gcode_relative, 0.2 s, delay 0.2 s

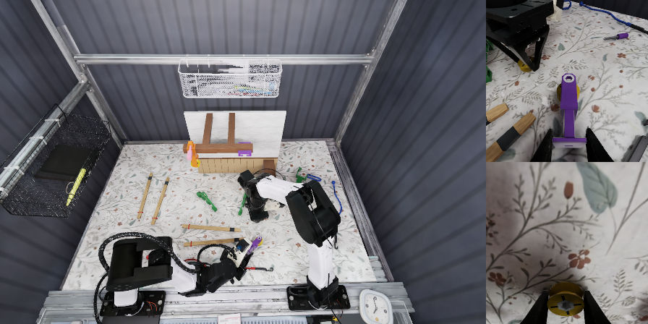R 298 -118 13, 0 0 -100, -97 -22 0, 32. L 151 -75 31, 63 -65 -43, -72 -69 -1, 29. Camera -131 -53 891, 64 -2 -77, -2 -100 0

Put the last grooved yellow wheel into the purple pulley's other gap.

T1 G91 G1 X0.8 Y0.1 Z11.6 A0.1 B-0.1 C0.0 S0.0
T2 G91 G1 X0.0 Y0.0 Z0.0 A0.0 B0.0 C0.0 S27.1
